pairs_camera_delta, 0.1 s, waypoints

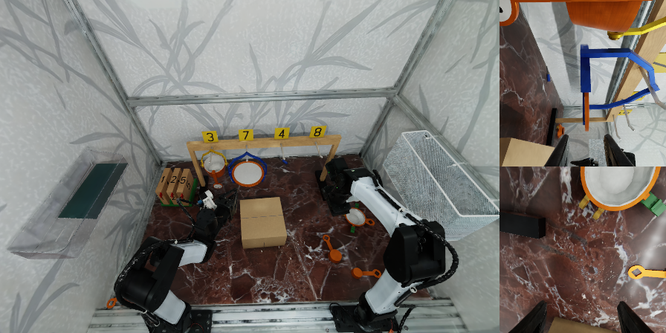R 329 160 833, 6 52 85, 18 83 -52, 63. L -60 108 822, 45 -68 58, -2 -66 -75, 33. Camera 869, -3 -65 -76

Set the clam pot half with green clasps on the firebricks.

R: position x=+28 y=+3 z=+13 rotation rx=-3.1 ry=+7.3 rz=+11.5 grip=+1 | L: position x=+0 y=+1 z=+0 rotation rx=+0.0 ry=+0.4 rz=+0.0 grip=+1
